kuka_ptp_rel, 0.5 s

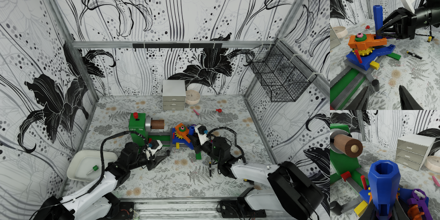R joints 34 77 21 44 -5 -1, 312 -85 157, 77 60 -21, 61 -79 0, 24. L joints -34 56 19 14 27 9, 216 72 152, 43 -83 -36, -88 -47 0, 43. Camera -125 60 884, 64 -1 -77, -1 -100 0

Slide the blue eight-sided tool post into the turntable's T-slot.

R: PTP_REL {A1 0.19, A2 5.69, A3 -1.96, A4 12.37, A5 0.26, A6 0.06}
R: GRIP(8.4)
L: GRIP(43.5)
